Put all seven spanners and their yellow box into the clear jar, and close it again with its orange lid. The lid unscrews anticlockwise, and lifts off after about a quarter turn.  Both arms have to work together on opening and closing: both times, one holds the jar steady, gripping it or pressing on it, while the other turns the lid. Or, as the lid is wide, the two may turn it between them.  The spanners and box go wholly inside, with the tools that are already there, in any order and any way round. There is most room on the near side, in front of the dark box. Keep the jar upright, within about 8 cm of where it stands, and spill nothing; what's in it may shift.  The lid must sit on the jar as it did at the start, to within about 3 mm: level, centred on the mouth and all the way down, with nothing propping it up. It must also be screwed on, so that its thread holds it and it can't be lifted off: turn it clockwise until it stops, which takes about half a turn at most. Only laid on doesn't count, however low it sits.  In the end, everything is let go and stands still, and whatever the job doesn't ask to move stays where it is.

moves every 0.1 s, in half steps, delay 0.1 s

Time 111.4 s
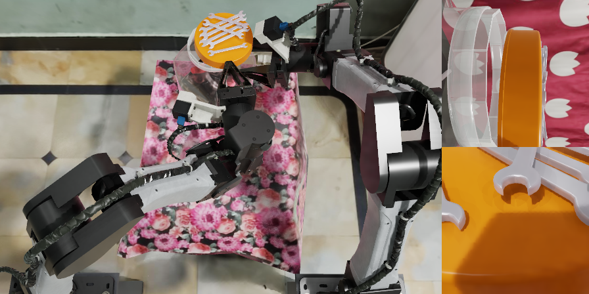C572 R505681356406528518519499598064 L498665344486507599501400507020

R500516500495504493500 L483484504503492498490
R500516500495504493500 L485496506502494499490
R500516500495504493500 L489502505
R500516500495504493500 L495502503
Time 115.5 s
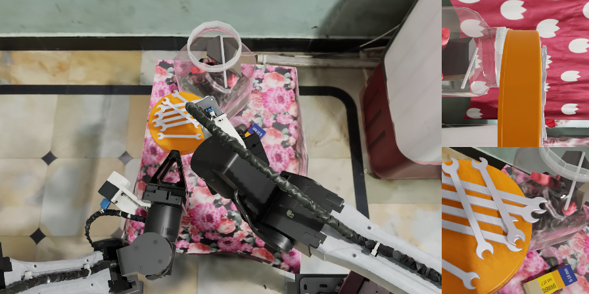C572 R491658304472564572589490544030 L475665300514503599500400503020

R489432512512510528500 L494506492
R495428518512508531500 L495506493
R493428517510506529500 L497508495
R493430517510504529500 L497508495499502506490
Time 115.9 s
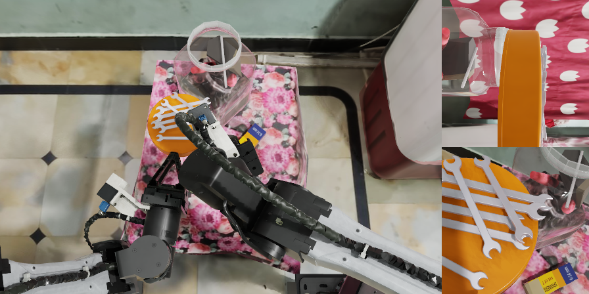C572 R490659304473563573590489542030 L475665299514502599500400502020

R491430516510504529500 L497508495499502506490
R492434513509502528500 L497508495
R492444510509502523500 L501506497
R495466506505500514500 L500506500
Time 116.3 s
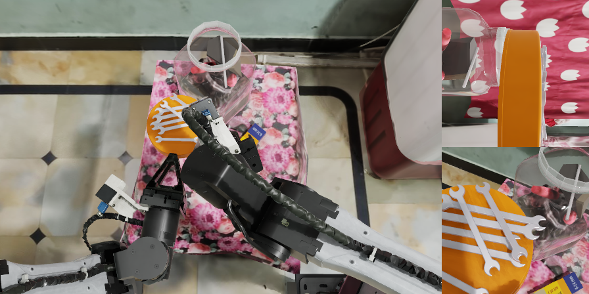C572 R489651305469557576592497540030 L474665299515503599501400502020

R496490501
R499506498
R500508500
R502508499
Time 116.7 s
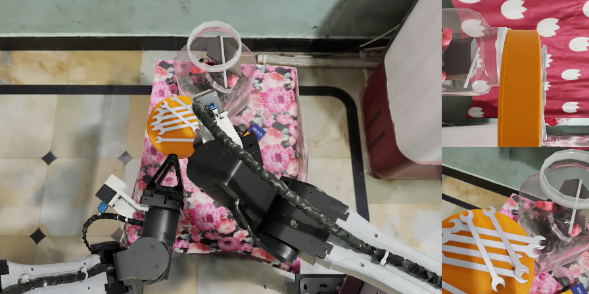C572 R489649305466555576591500541030 L474666299515503599501400503020

R502508499
R502508499
R502508499
R502508499
R502506499
R502506499
R502506499
R502506499
R502506499
R492498520509500503500
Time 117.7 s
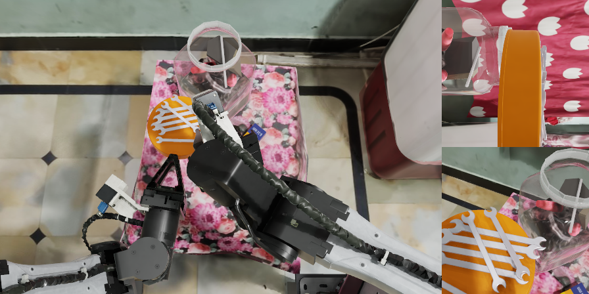C572 R489649305466555576591500541030 L474666298515503599502400503020

R484490540520498508500
R480504552517498507500
R479516554511498505500
R478520539505498504500
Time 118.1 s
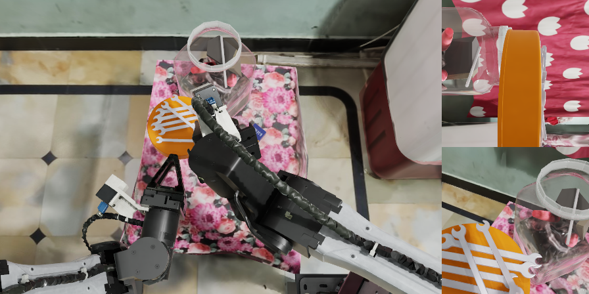C572 R488651312467552579592498540030 L474666298515503599502400503020

R484522526504498502500
R489518512
R496518508
R496518505
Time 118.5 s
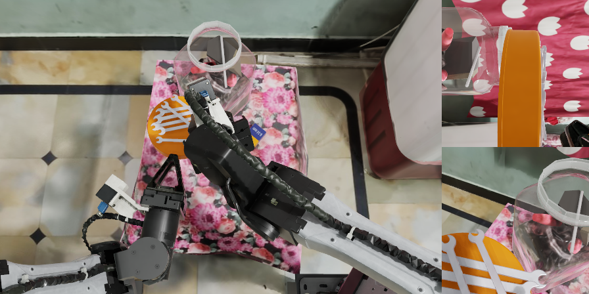C572 R486656314467552579592498540030 L474666298515503599502400503020

R498516504502500503500
R495514503
R495512503
R497514502
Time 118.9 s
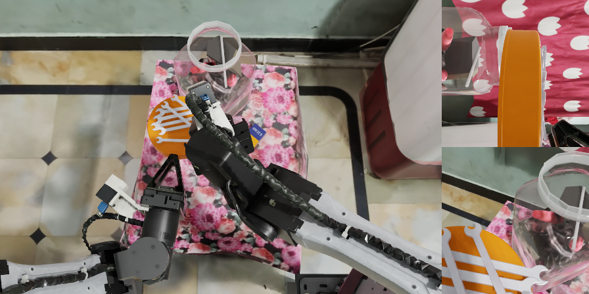C572 R486658314467552579592497540030 L474666298515503599502400503020

R498514501501500502500
R498508501
R498504501
hold
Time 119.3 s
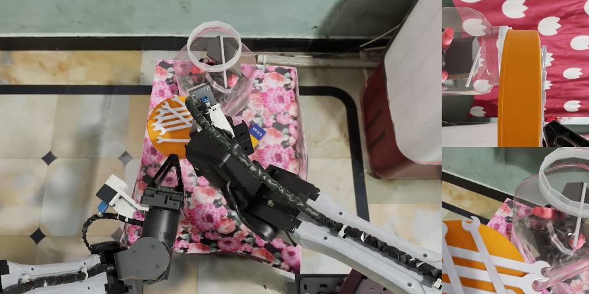C572 R486660314467552579592497540030 L474666298515503599502400503020

hold
R498502501501500502471
R498500501501500502471
R498500501501500502487
R498500501501500502487
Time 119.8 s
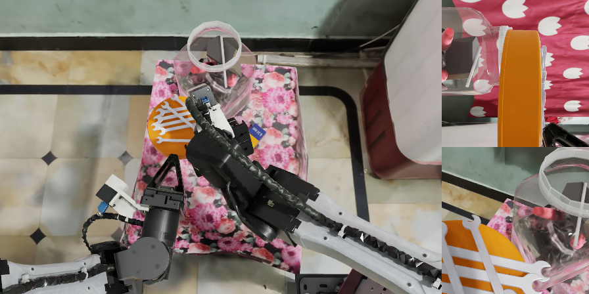C572 R486660314467552579592497540014 L474666298515503599502400503020

R498500501501500502487
hold
hold
hold
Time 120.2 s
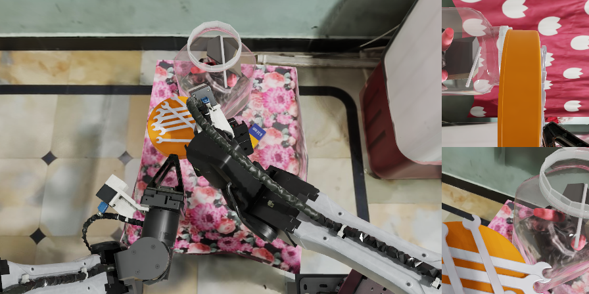C572 R486660315467551579592498540014 L474666298515503599502400503020

hold
R500496500
R500492500
R500480500
R500468500
R500440500499494496490
R500414500500490493490
R502392503499478481490
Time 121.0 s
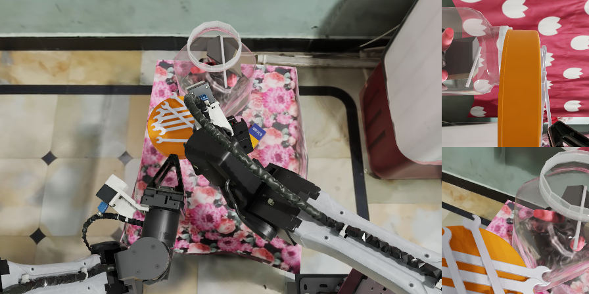C572 R485655315466552579591497541014 L474666298515503599502400503020

R508384504498468470490
R517400525497454456490
R521426544493444444490
R527480574491436434490
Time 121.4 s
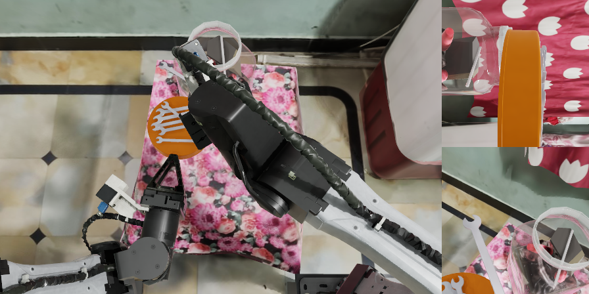C572 R487632323461553576584485553014 L474666298515503599502400503020

R525516589487430429490
R526548594486424430490
R523558593486422434490
R518564575487426443490
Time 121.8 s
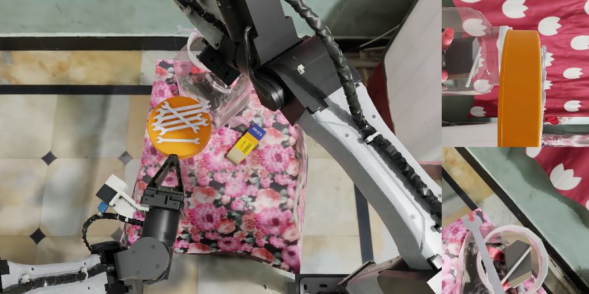C572 R493636345463569563558464573014 L474666298515503599502400503020

R513564561490432451490
R510558539492442460490
R509548530492450467490
R508536519493460476490
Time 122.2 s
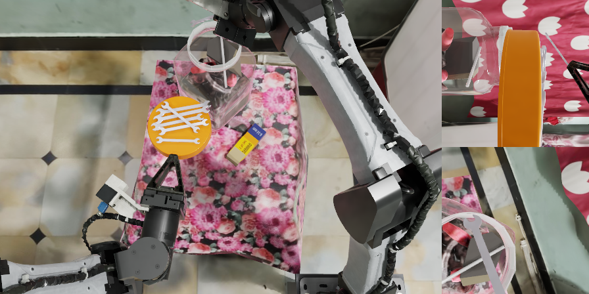C572 R495646359465578551529457586014 L474666298515503599502400503020

R508526512494468480490
R505518494492478488490
R501508484493486493490
R501504480492490496490
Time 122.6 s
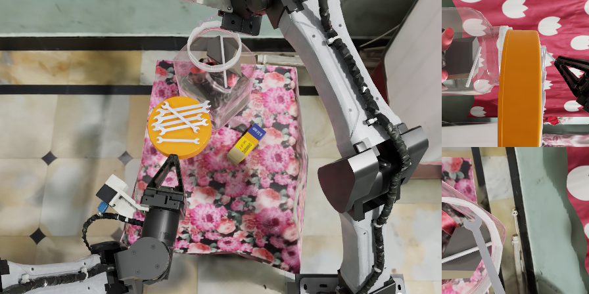C572 R496649363466581547516455588014 L474666298515503599502400503020

R500500483493494500490
R499498484493494500490
R497502485493496500490
R499502488496496501490
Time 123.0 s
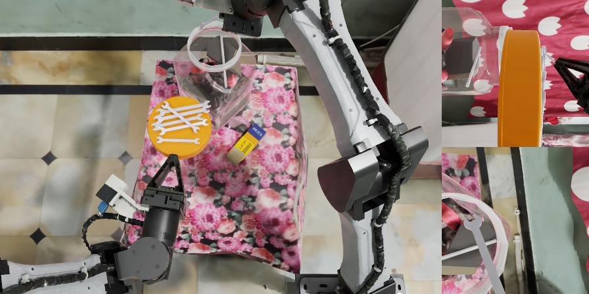C572 R496648361465582546514456589014 L474666298515503599502400503020

R499504491
R499504496
R502504496
R501504497
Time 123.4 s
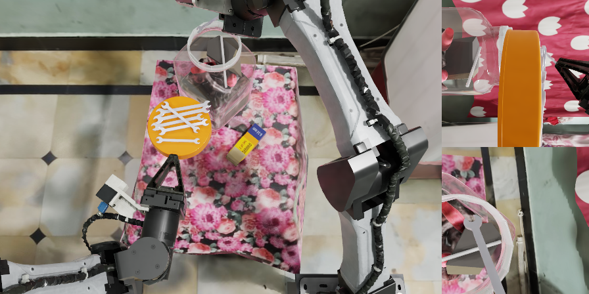C572 R496649360465582544513457590014 L474666298515503599502400503020

hold
hold
R501496502
R501492502
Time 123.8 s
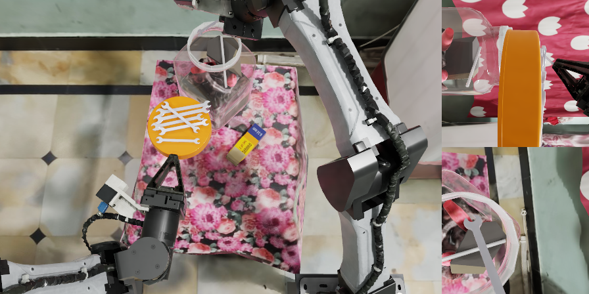C572 R496650360465583543512458590014 L474666298515503599502400503020

R499492503
R499492503
R499506506504494492490
R500518507507488485490
R497544509506480474490
R492570510504476468490
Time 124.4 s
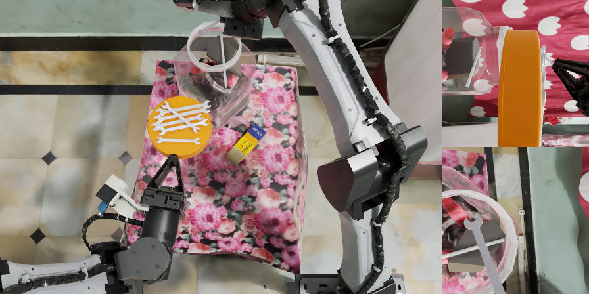C572 R497651360466583544507456590014 L474666298515503599502400503020

R488588511501474463490
R483602507500472461490
R477602506498472462490
R480596502498472462490
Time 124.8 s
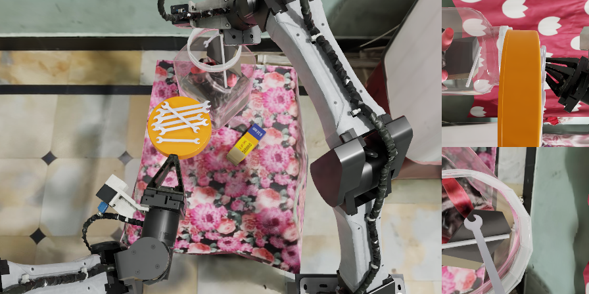C572 R496663361475588540489457589014 L474666298515503599502400503020

R482582505501476466490
R483576504500478468490
R485566503501482473490
R487562502499484477490
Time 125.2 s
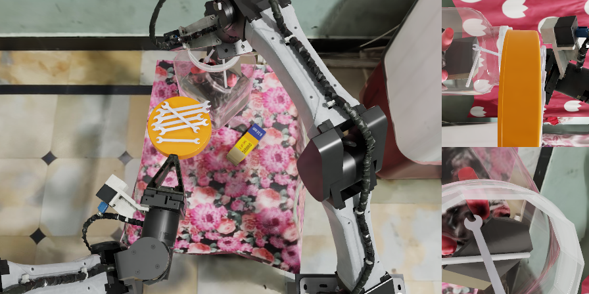C572 R493673362483591537473460587014 L474666298515503599502400503020

R488556501498486480490
R490552500498488482490
R489542498499490484490
R488534496498492487490
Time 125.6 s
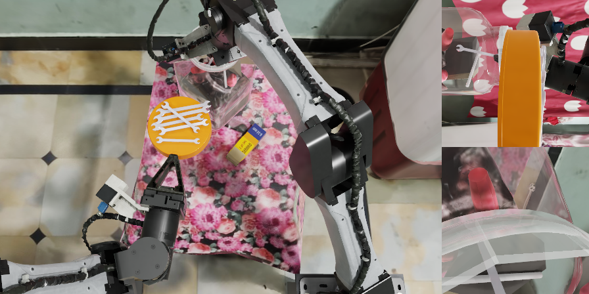C572 R492679362487592536466462586014 L474666298515503599502400503020

R489528495498494489514
R492524496497496492508
R493518497498498494506
R497518495497498492500
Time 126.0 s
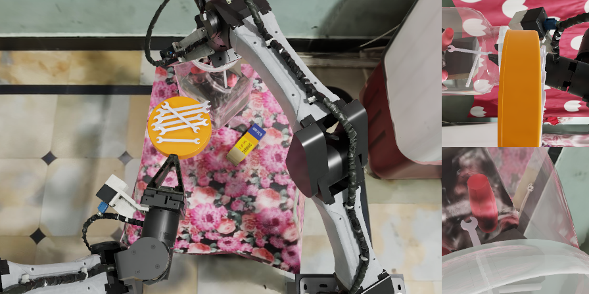C572 R491680363487592536464462585022 L474666298515503599502400503020

R498518494495498493500
R498518494495498493500
R497516492497498495500
R499512491
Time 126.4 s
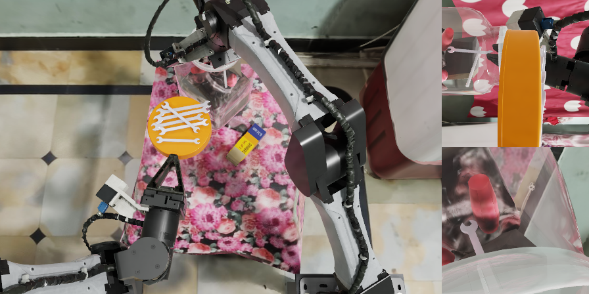C572 R491681363488593536463462585022 L474666298515503599502400503020

R501508494
R504508495
R505508497
R503508498
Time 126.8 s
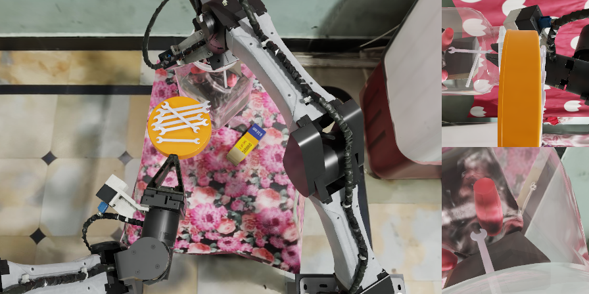C572 R491682362489593536462463585022 L474666298515503599502400503020

R503506498
R503506498
R502504496
R502504496
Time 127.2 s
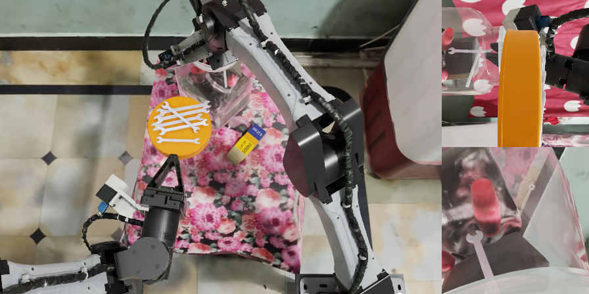C572 R491682363489593536462462585022 L474666298515503599502400503020

R502504496
R504502495
R503502493
R503502493
R503502493
R503488491496508508500
R503472486493516517500
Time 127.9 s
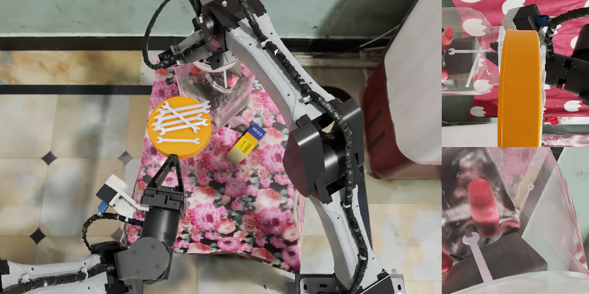C572 R491682363489592537462462584022 L474666298515503599502400503020

R507442485493526529500
R508414480491532540500
R516384484495538545500
R524360496502542549500
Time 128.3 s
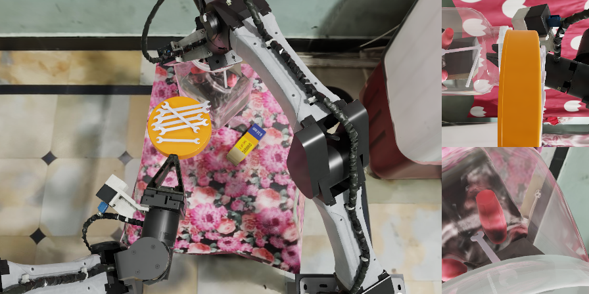C572 R491679359482593531476465591021 L474666298515503599502400503020

R520342511513544554500
R509332520521546558500
R497338509524552563500
R488346501528560568500
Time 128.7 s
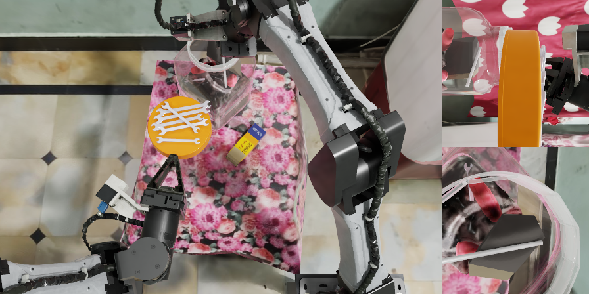C572 R496663358472589536505464593021 L474666298515503599502400503020

R482372466528568573500
R474380445531578576500
R469396419530582579500
R460398411533586579500
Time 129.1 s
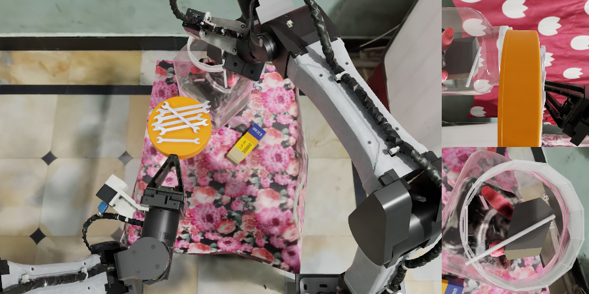C572 R498659341467582546544470585021 L474666298515503599502400503020

R464410406532586578500
R471418406529588577500
R474422416528580573500
R477426424527574567500
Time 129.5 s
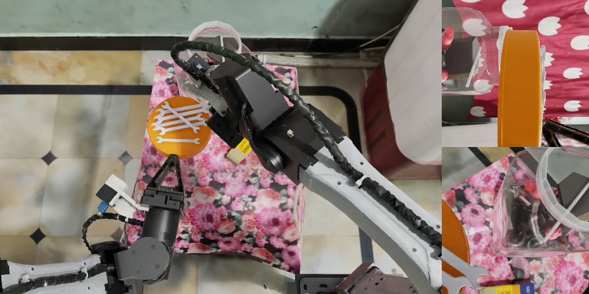C572 R493659316468573560575480564021 L474666298515503599502400503020

R477426443525562561500
R479430452523552555500
R477434467522536546500
R473436475519522538500
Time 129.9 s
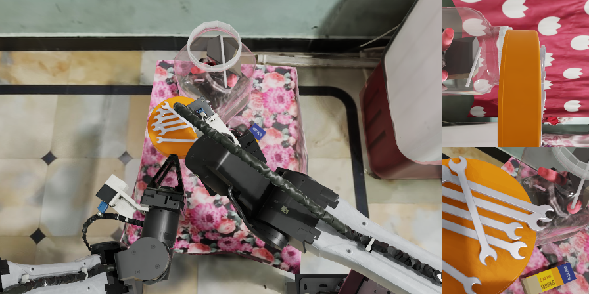C572 R490659302470566569587490548021 L474666298515503599502400503020

R478436496518516534500
R485436510516514530500
R488436518517512527500
R488434518517510527500
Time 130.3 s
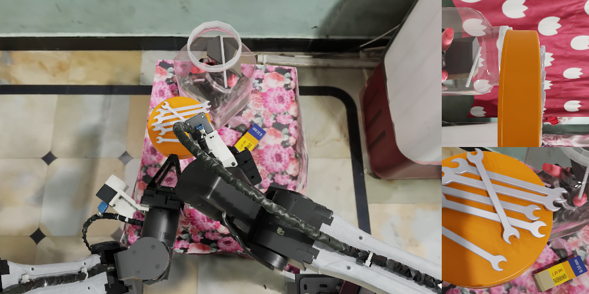C572 R489659299471565570589492544021 L474666298515503599502400503020

R485436517517508525500
R485436517517508525500
R486442515515506521500
R486454512512504518500
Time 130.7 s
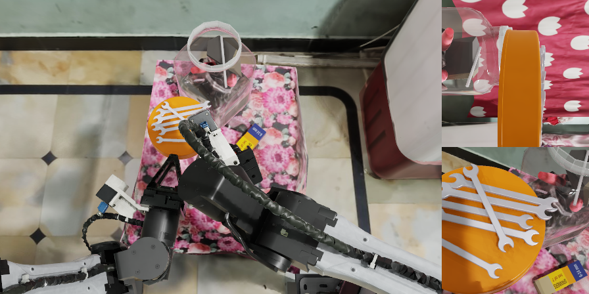C572 R489655300470560574591495541021 L474666298515503599502400503020

R486466507507502514500
R489476505504500509500
R492486503
R496496501
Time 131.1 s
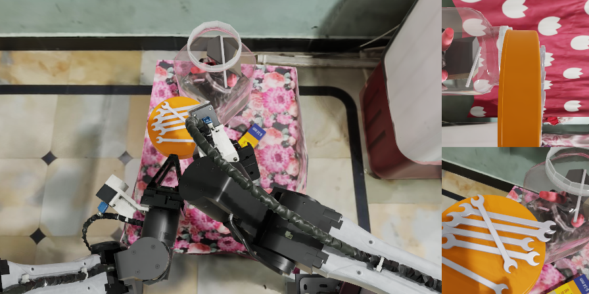C572 R487650302467555576592499540021 L474666298515503599502400503020

hold
R500504500
R502504499
R501504497
R502504499
R502504499
R502504499
R502504499
R502504499
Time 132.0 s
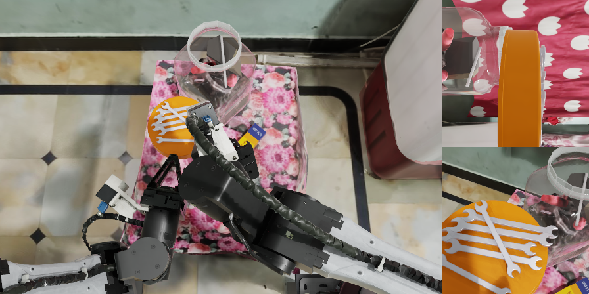C572 R487650302466555576591500541021 L474666298515503599502400503020

R502504499
hold
hold
hold
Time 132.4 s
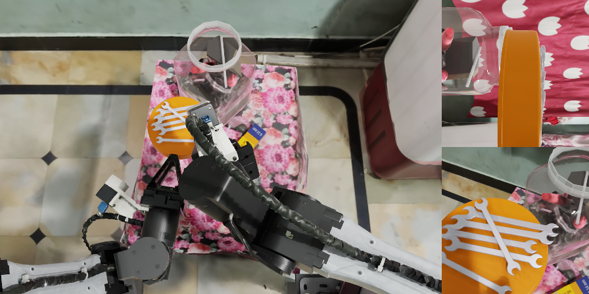C572 R487650301466556576591500541021 L474666298515503599502400503020

R484502519506498505500
R468502534511496512500
R464514547510496510500
R470534552505498504500
R481546540502500499500
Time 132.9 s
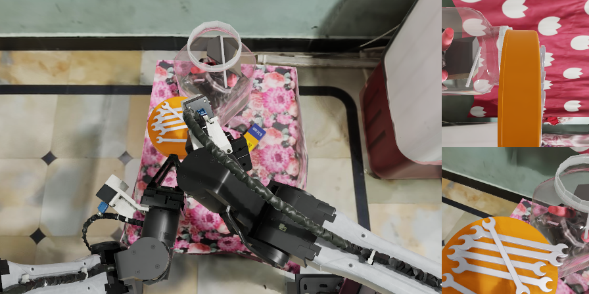C572 R483651307464552577591502541021 L474666298515503599502400503020

R488546528
R495542513501500497500
R498538508
R499534506
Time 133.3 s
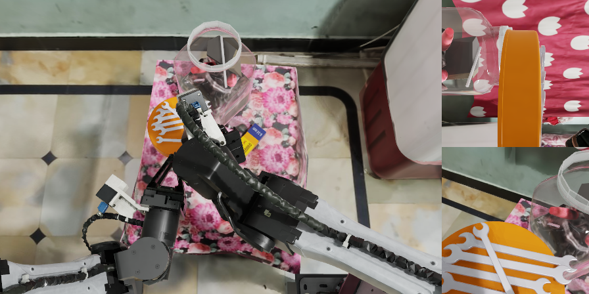C572 R482656309464552577591502541021 L474666298515503599502400503020

R502536503
R502534503
R502534503
R502532503499500496500
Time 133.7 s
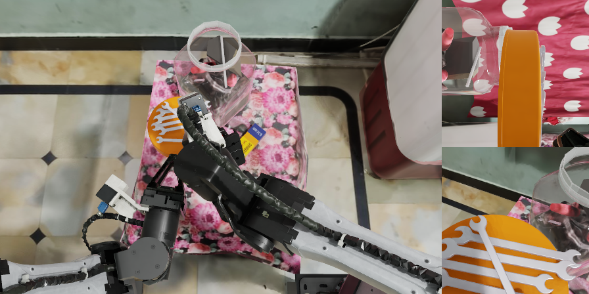C572 R482658309464552577591502541021 L474666298515503599502400503020

R502532503
R502528503
R504526502
R504524502
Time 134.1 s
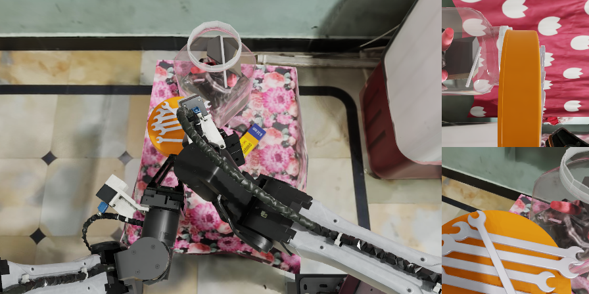C572 R482659309464553577591501541021 L474666298515503599502400503020

R504522502
R504522502
R502522503
R502518503
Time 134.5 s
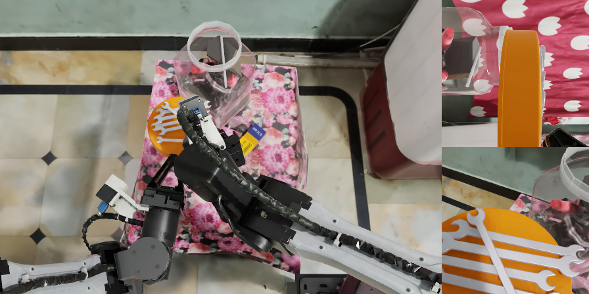C572 R482661309465553577591501541021 L474666298515503599502400503020

R502512503
R503508501
R503508501
R503508498
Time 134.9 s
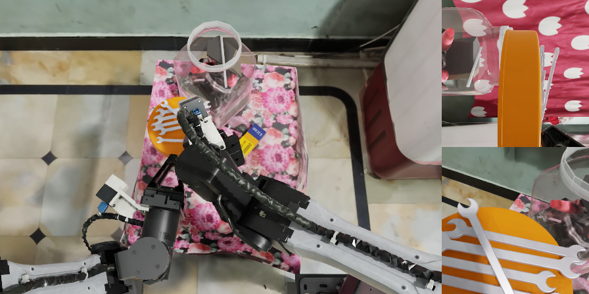C572 R482661310464552577591501541021 L474666298515503599502400503020

R503508498
R503508498
R503506498
R503506498
R503506498
R503506498
R502506499
R502506499
R502506499
R502504499
R502504499
R502504499
R502504499
R502504499
R502504499
hold
R502502499499500498479
R502502499499500498479
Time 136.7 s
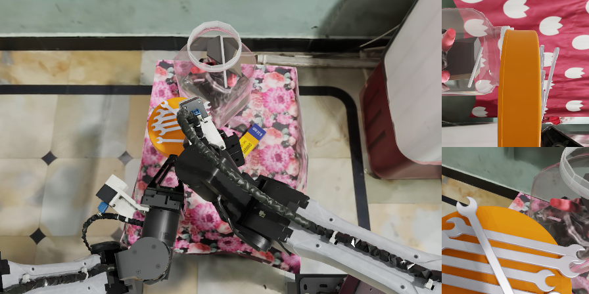C572 R483662310466553578591500541008 L474667298515504599503400503019

R499500498498500501493 L502496499
L502496499
L500494500
L500494500
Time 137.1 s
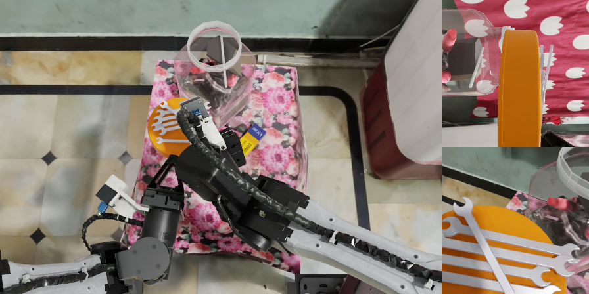C572 R483662310466553577591500541000 L474667298515504599504400503019

L500496500
L500496500
L500496500
L500496500
L500496500
L500496500
